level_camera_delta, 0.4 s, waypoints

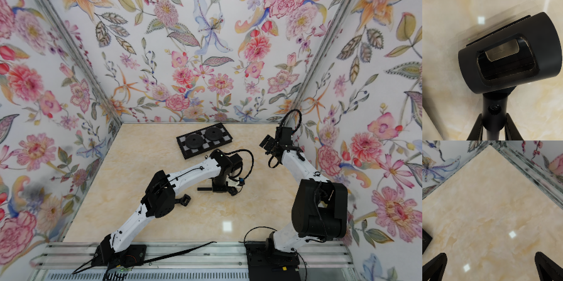R 322 658 497, 20 73 65, 79 27 -55, 94. L 38 765 325, -1 100 -1, 0 -1 -100, 24. Camera 796, 0 77 64, 100 0 0

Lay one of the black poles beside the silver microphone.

R500498501501500500501 L503513500500500500476
